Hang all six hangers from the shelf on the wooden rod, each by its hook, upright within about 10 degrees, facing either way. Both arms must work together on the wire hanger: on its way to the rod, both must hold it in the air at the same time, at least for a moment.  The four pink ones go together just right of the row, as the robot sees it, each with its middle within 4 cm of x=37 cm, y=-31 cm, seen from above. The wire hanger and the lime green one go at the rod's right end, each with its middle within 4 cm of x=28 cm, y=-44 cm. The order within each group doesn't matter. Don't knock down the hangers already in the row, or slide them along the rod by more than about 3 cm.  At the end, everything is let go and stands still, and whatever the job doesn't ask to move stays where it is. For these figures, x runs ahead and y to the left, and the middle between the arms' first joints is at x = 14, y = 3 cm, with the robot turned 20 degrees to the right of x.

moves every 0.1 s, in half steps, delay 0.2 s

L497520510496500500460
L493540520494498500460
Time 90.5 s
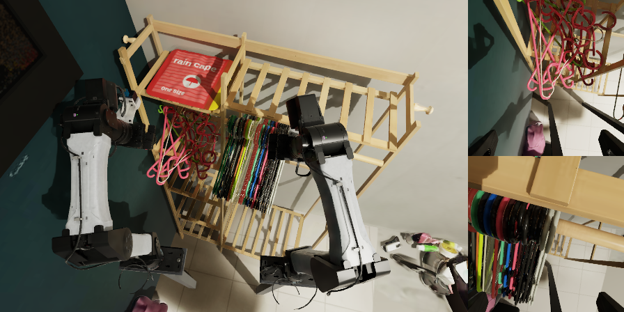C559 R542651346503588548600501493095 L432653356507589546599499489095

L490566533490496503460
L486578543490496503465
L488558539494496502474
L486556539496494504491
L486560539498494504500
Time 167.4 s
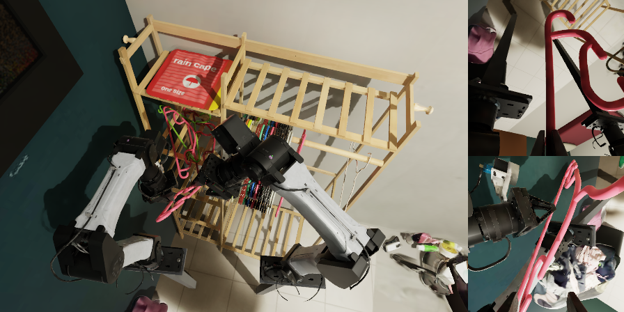C559 R480646315435576500573562472043 L455687321525596486589483542008

L497508482486500503493
L497508482488500503493
L497508482488500503493
L497508482488500503493
L497508484488500503493
L497508484488500503493
L497506486488500503493
L497506486490500503493
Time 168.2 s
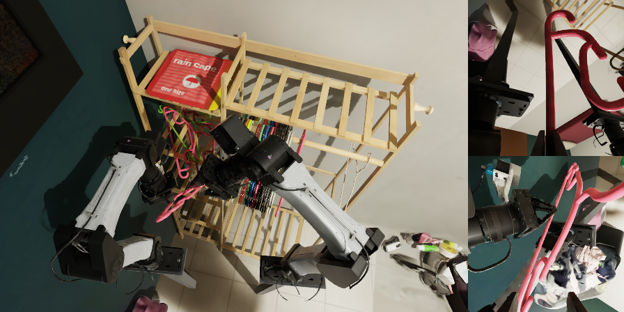C559 R480646315435576500573562472043 L454688320524596484589484542008

L497506488490500503493
L497504488492500502493
L497504488492500502493
L497504488492498502493
L497504488492498502493
L497504488492500502493
L497504488492500500493
R494508498492508500500 L497504488492500500493
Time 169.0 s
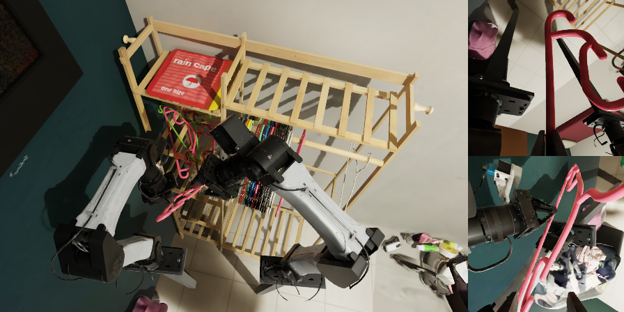C559 R480646315435576500573562472043 L454688320524596483589485542008

R488516499486516501500 L497504488492500500493
R480526497476526501500 L497504488492500502493
R474526497470534504500 L497504490492500502493
R472522498470538506500 L498504492492500502493
R474516499472538505500 L498504492494500500493
R480506499478534507500 L498504494
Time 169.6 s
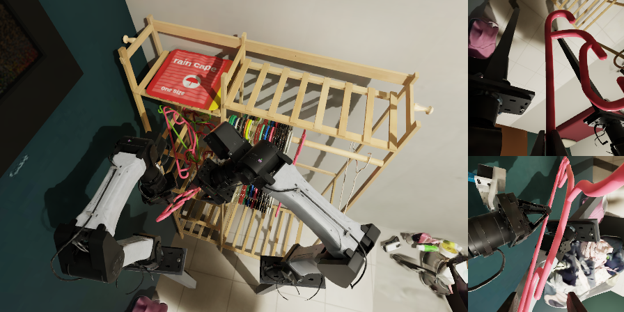C559 R476653314436577497570556456043 L454688319524595482589485542008

R484500501480530507500 L500504494
R488496501484526507500 L500504494
R490496501486522507500 L498504494
R492496498488520505500 L498504494
R492498498488518505487 L498502494
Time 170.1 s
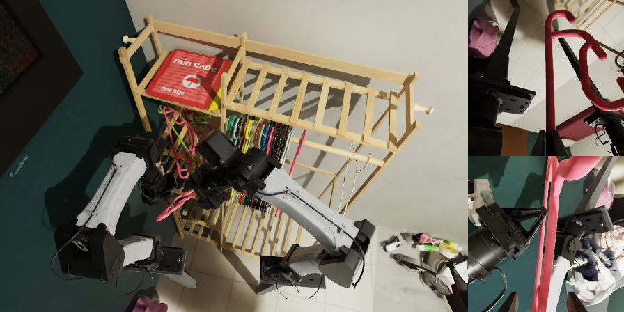C559 R472657313435576497560548436043 L454688319524595482589486542008

R492498496488518505487 L498502494
R496498498492514504493 L498502494
R500494498496510504500 L498502494
R502488500498506504500 L498502494
R504486500 L498502496
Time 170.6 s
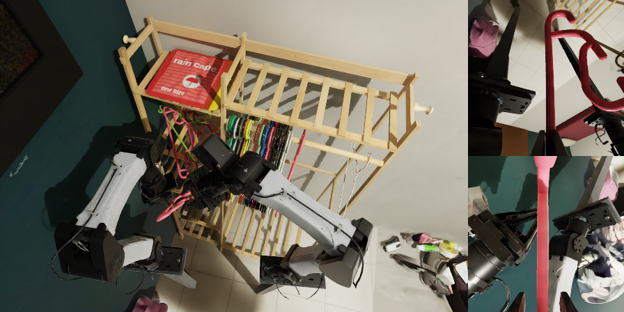C559 R470659313435576497553543427031 L454688319524595482589486542008

R506488498 L498502496
R506486498
R506488498
R506488498
R506486498
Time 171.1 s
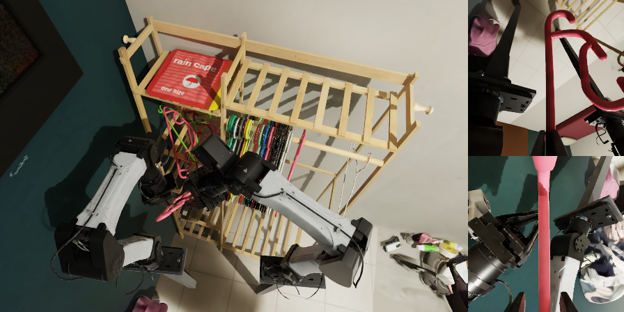C559 R470659313435576498552542426031 L454688318524595480590487542008

R506486498
R506488498
R506488498
R506488498
R506488498
R506488498
R506488498
R504492500
R502496500
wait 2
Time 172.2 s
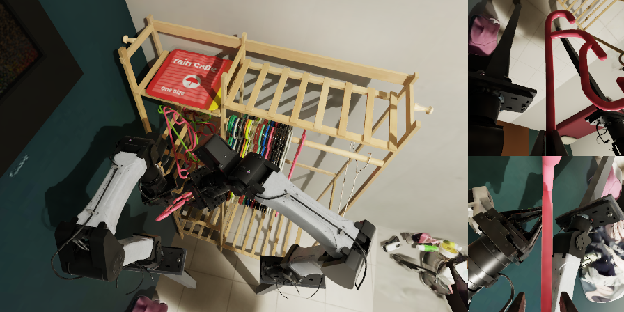C559 R470658313433575498551544426031 L454689318524595480590487542008

R502498502500500500469
R502500502500500500469
R502500502500500500489
R500498502
hold
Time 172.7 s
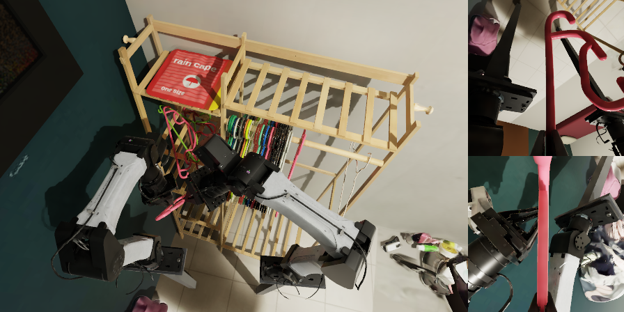C559 R470658313434575498551543426005 L454689318524595480590487542008

hold
L500500500500500500516
L500500500500500500516
L500500500500500500513
hold
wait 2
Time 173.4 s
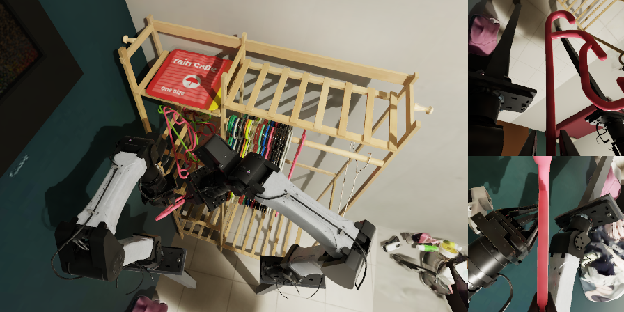C559 R470658313434575498551543426005 L454689318524595480590487542023

L489490519506498504500
L478480537512496507500
L469482564521496509500
L466486584529498512500
R519504485494500496497 L471508594531502512500
R538512468488502493497 L477522601533506514500
R542516464485502489497 L485522589529506510500
R557524451477502485497 L487522589531506510500
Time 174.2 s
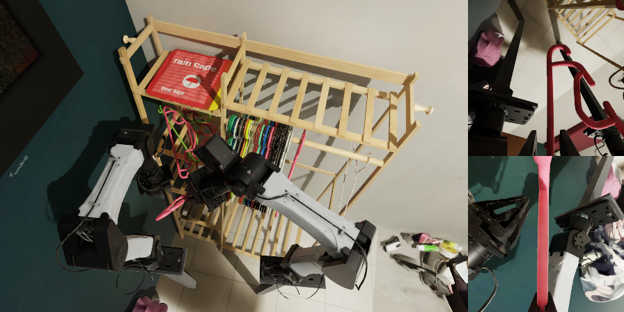C559 R471658312433575498551544426005 L450688328519597488590488543023

R563530445471504482497 L487522587531506510500
R575538436465504478497 L487524591531506510500
R581538434465506476497 L487528591529506510500
R583540433465508476497 L487530589529506510500
R584542431463510474497 L485530589529506512500
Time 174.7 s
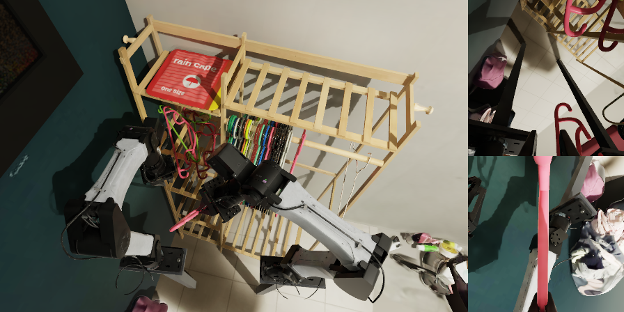C559 R481660304438578493552534422005 L448694341513599499592488538023

R563532447469508478497 L488518571525504509500
R564536455473508475497 L488516573525504509500
R570542458475510473497 L488518577527504511500
R586552455474514469497 L485524585529504512500
R568538462479510475497 L488518571525502509500
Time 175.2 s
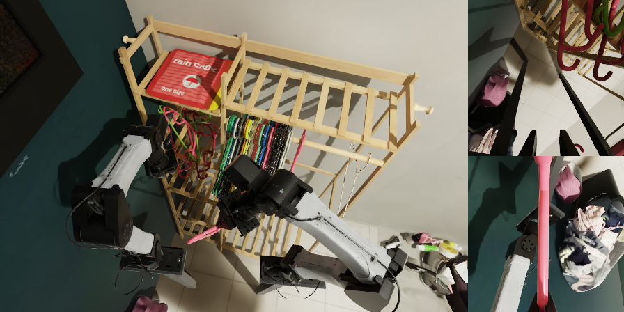C559 R494665296446583485552519417005 L446699351508599509593489534023

R571542472486510471497 L488516575525502509500
R575552484492510466497 L486514581529502510500
R588564489496512462497 L485520589529502512500
R571550488496508468497 L488512573527502511500
R572548494500504468497 L486512577529502510500
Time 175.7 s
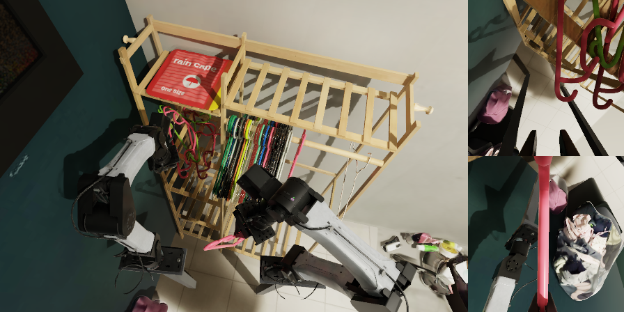C559 R506672292455588485547509412005 L444705361503598518595491531023

R578552500504502464497 L485512585531502512500
R586558503506502460497 L485516593533502512500
R593558507512498457497 L482516603537500514500
R597556509514492455497 L480512611541500516500
R585546507512492459497 L482504603539500514500
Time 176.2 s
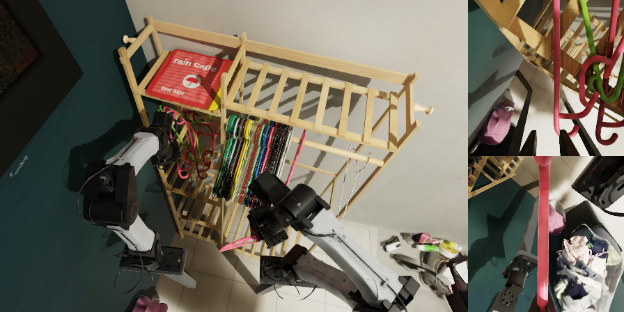C559 R518681294469595493544508411005 L442710372498596528596494529023

R583538510514488459497 L480500607541498516500
R583534514516484457497 L478494613545498516500
R575530510510486461497 L480492603543496514500
R573524514512482461497 L480484609545496512500
R573520518514480459497 L478478617549494511500
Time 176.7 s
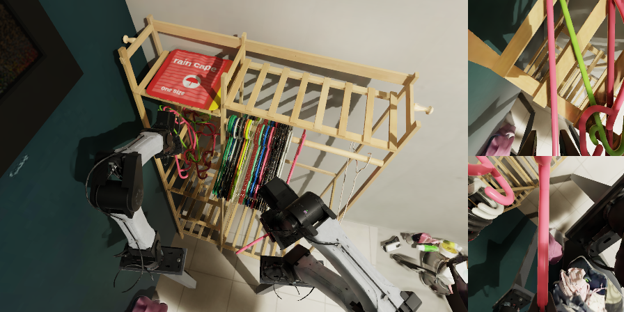C559 R530688298486599506550513414005 L440715386491590543596497527023

R565516515512480463497 L478476607545494512500
R565512521516478461497 L478478609547492512500
R568506530520476461497 L476476615553490509500
R568498540526474459497 L481486599546492508500
R565492549530472456497 L484494577538494504500
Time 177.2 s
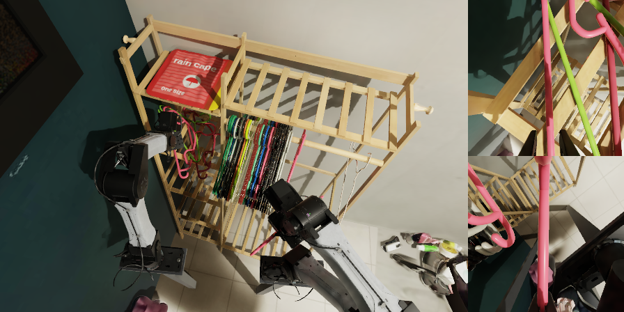C559 R540690302502598518561513422005 L438719398485582556596498528023

R555482553532470456497 L489482557530496502500
R549476557532470456497 L490474543524496503500
R543468560532470458497 L490474535520496503500
R539464560532472460497 L492478528516496503500
R530474544522478467497 L491480526516498503500
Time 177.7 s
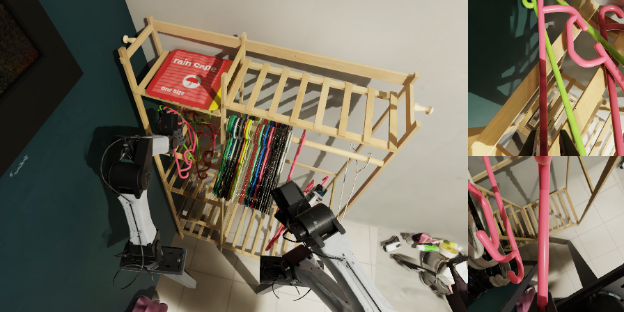C559 R548687312515590540576516437005 L436722406483575564595496530023

R524474539520480469497 L491482525514498501500
R520476535516480469497 L491482525514498501500
R518476533516482471497 L493484522512498501500
R515484525513488477497 L493484522512498501500
R515486521511490477497 L493484522514498501500
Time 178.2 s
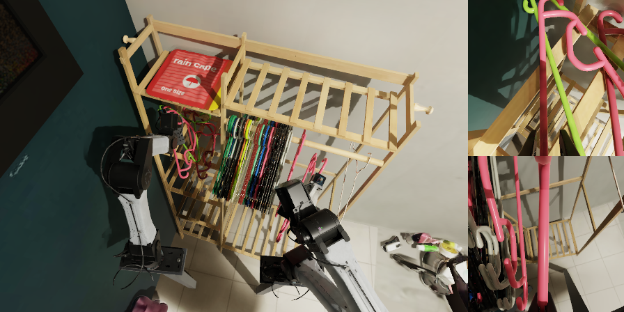C559 R551682320520580557587513452005 L436721406483574565595496530023

R515488519509490477497 L493484522514498501500
R515486519509490477497 L493484522514498501500
R513486519509490479497 L493484522512498501500
R515486519509490479497 L493484522512498501500
R513486519509490477497 L493486520512498501500
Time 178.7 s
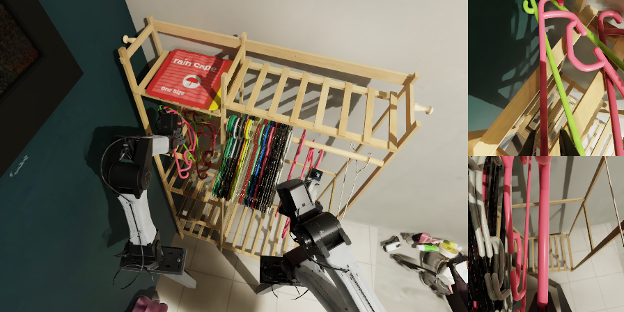C559 R552679323522573565592507461005 L436721407483574565595496530023

R513490515507494482497 L495486520510498501500
R509494512503498486497 L495486518510498501500
R508498508502500492497 L495486518510498501500
R508500506502502494497 L495486518510498501500
R508500504502502494497 L495486518510496501500
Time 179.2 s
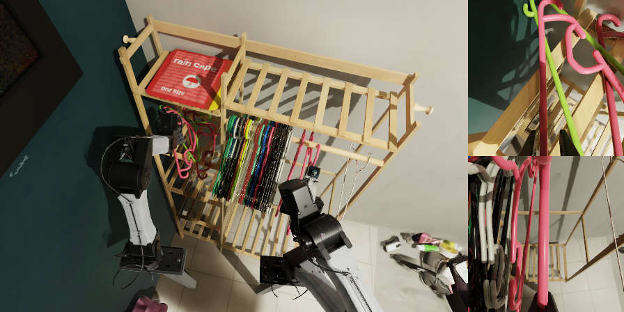C559 R553677325523569569594502467005 L436721407483573566595496530023

R506502504 L495486518510496501500
R506502504 L495486518510498501500
R506502504500504496497 L495486518510498501500
R508500504500504496497 L497486518510498499500
R508500504500504496497 L497486518510498499500
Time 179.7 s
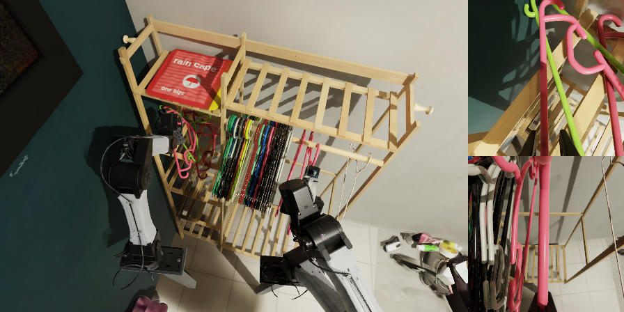C559 R553677325523568570595501468005 L436721407482573566595496530023

R506500504 L497486518510498499500
R506500504 L497486518510498499500
R506500504 L497486518510498499500
R506500504 L497488516508498500500
R506500504 L497490512506498502500
R506500504 L497492510
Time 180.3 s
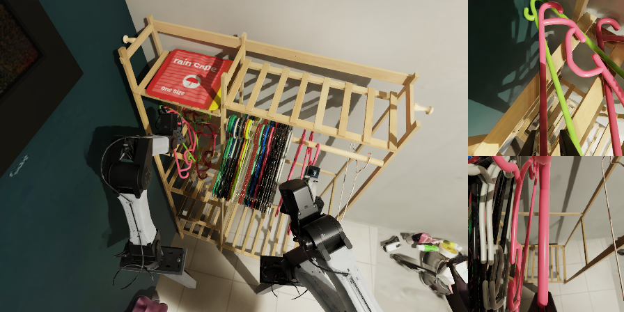C559 R553677325523568570595501468005 L436721408482572567595496530023

R506502504 L498492508
R504502502 L498492506
L498492506
L498492506
L498492506
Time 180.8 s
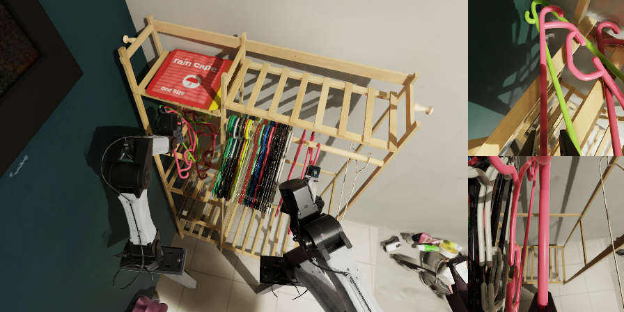C559 R554677326525567570594500467005 L435720408482571568595496530023

L498492506
L498492506
L500494506
L500494506
L500494506
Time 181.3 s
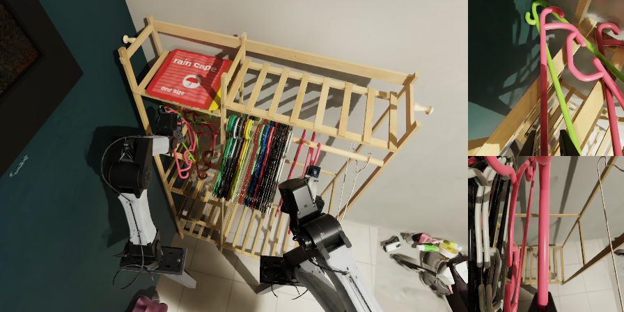C559 R554677326526567569594499466005 L435720409481571568595496531023

L500494504
L500496504
L500496504
L498502504
L496508502502498500500
L494516502
L492522500
L494522496498498502500
L496524494
L500524492
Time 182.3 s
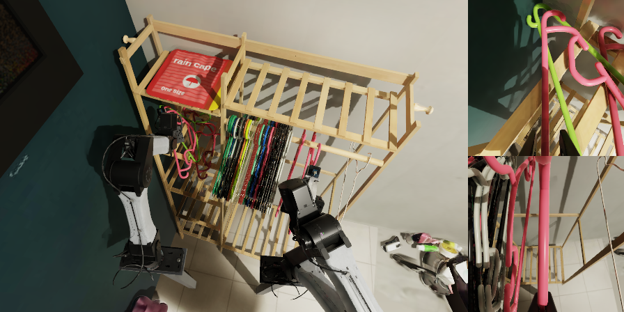C559 R554677326526567569594499466005 L434721410480569569595496531023

L502522492
L501524490
L501524490
L501522488
L501520488
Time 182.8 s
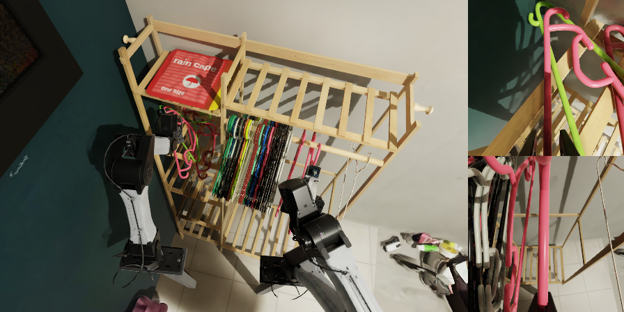C559 R554677326526567569594499466005 L434723411479569570595496532023

L501516488
L501514490
L501516488
L501516488
L501516488
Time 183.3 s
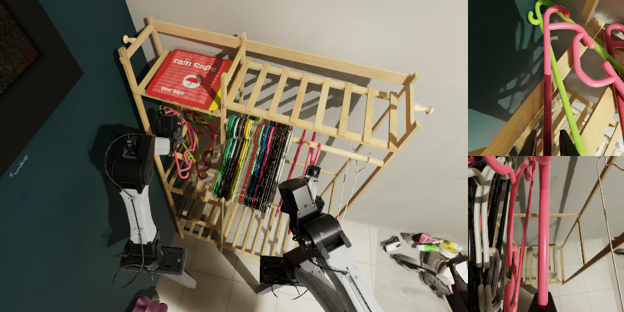C559 R554677326526567569594499466005 L434724411479569570595496532023

L501516488
L501516488
L501516488
L501514490
L502510492
L502504496
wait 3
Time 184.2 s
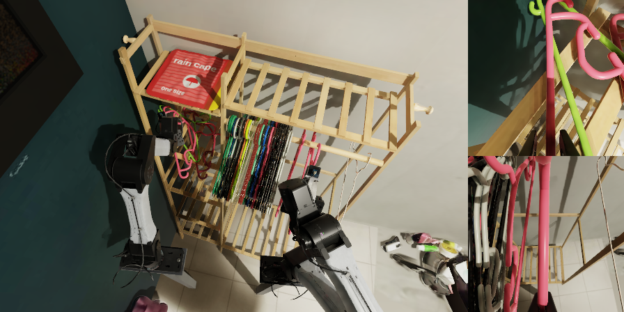C559 R554677326526567569594499466005 L434726409479570568595497532023

L502500500500500500477
L502500500500500500477
L502500500500500500493
L502498500500500500494
L500500500500500500494
hold
R503498510 L500486498
R507496520 L502474498
R510496534 L506456492
R508494546500496502497 L505438488
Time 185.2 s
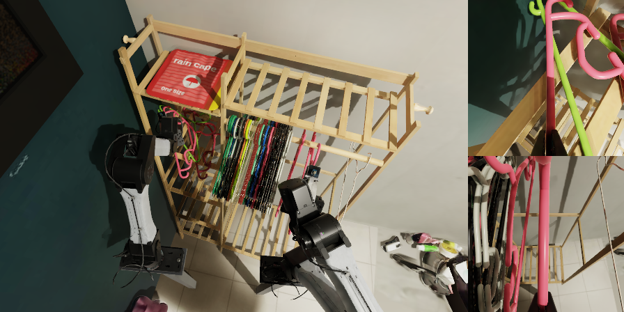C559 R554677326526568569594499465005 L434726409479570568595497532007

R503500552502492504497 L507428486
R497506554502490504497 L509424485
R487512553506490506497 L511436485
R477514551506490506497 L513448485
R470514546508492506497 L509462489
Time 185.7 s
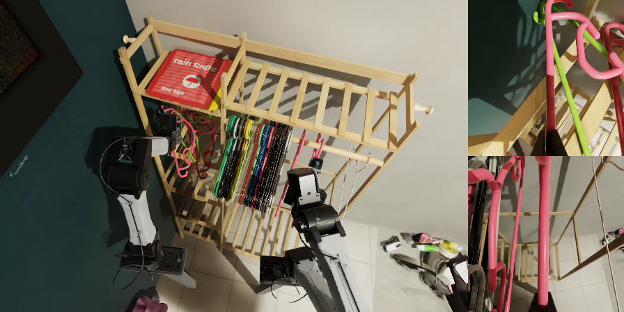C559 R558680332529571564592496462005 L434719407478570568595498532007

R470508542510494505497 L508472492
R474502533510496505497 L506476494
R483500527512500505497 L506474498
R489500523512502505497 L506472498506498496494
R491502519510502503497 L506472500506498496494
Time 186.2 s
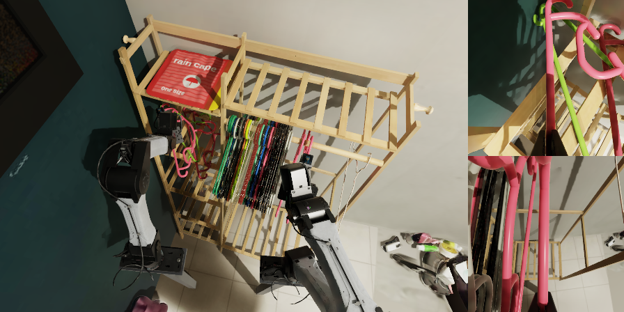C559 R554686337526573564594496466005 L434717405478571567595499532007

R493500518508502504497 L506472500506498496494
R495500516508502504497 L506470502506500498494
R497506514508502504497 L506470502506500498494
R499506510506500504497 L506470502506500498494
R498504506 L506470502506500498494
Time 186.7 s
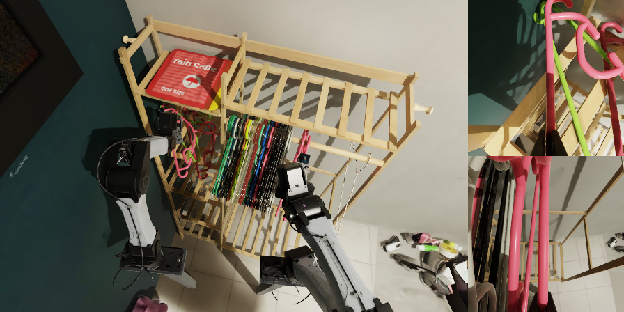C559 R553688340526572565594497466005 L434717405478571567595499532007

R498504502 L506470502506500498494
R496504500 L506472502506500498494
R496504500 L506482502
R496504500 L504494500
hold
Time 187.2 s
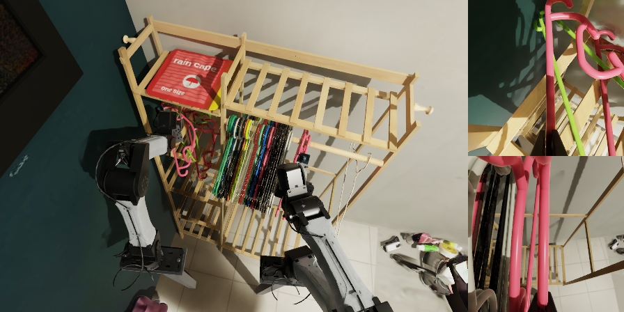C559 R553689341526570566594498465005 L435714405479570568595498532007

hold
hold
hold
hold
R496502498
R496502498
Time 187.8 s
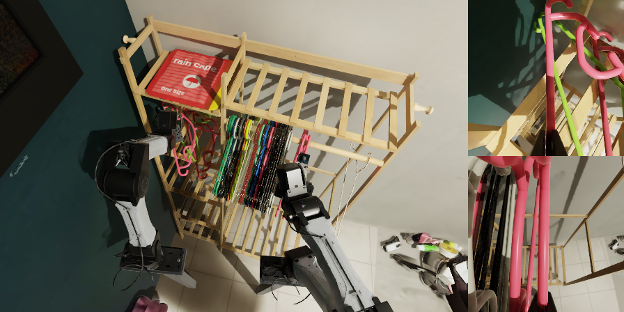C559 R553689341526570566594498465005 L435713405479570568595497532007

R496502498
hold
R498502498
hold
R498502498
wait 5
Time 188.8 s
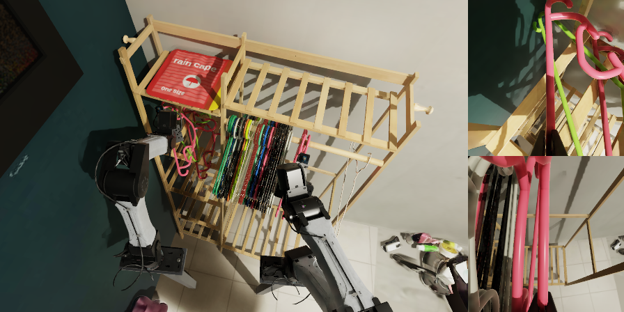C559 R552689341525570567594499466005 L435713405479570568595497532007

hold
hold
R500502498498500498514
R500502498498500498512
R500502498498500498509
hold
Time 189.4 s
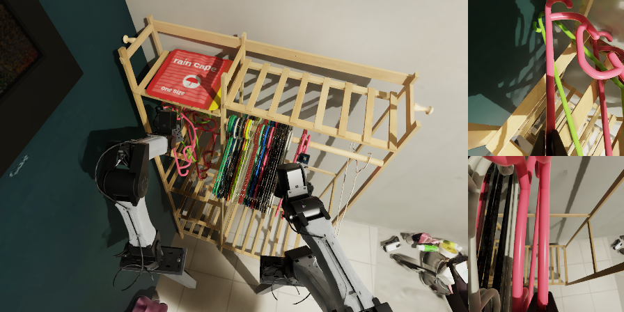C559 R552689341524571566594499466011 L435713405479570568595497532008

R502494504
R502494504
R500484494 L509496477494498492494
R495474482 L516492453487498485494
R490460468 L524480431483494475494
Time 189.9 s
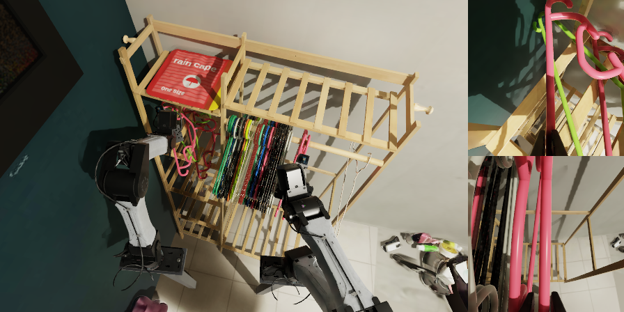C559 R552690340524572565594498467016 L435714405479570568595497533008

R490446462508504500500 L528472418482492469494
R496444470508508500500 L524480429482492471494
R491432480508502506500 L524486423478490467494
R479422489507496510500 L524488419476488465494
R474422495507492512500 L520492425476490469494
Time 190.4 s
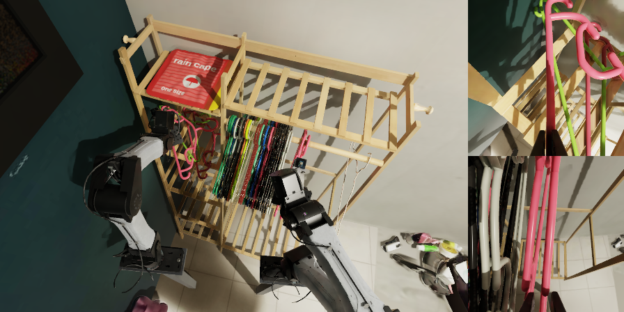C559 R548685334521572566595499470016 L439706395487576564592486536008

R458426498503484516500 L518484421476488467494
R448432497499478518500 L518482419476486465494
R446436499497476516500 L516484423476486469494
R442436495497472518500 L514478419476484469494
R439440489493470518500 L511476415474480469494
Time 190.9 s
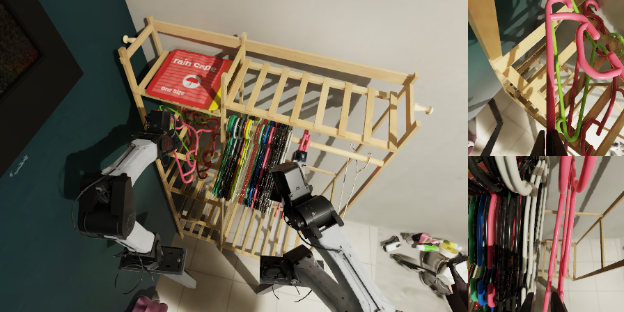C559 R542672333510572568597507478016 L443700382498583556586473544008

R441448489493470516500 L508476421476482471494
R439450485491468517528 L506472420477480475494
R437452481491466515528 L501468416477480477494
R441454481491468515515 L502470424479482479494
R439452479491466517500 L504468420479486481494
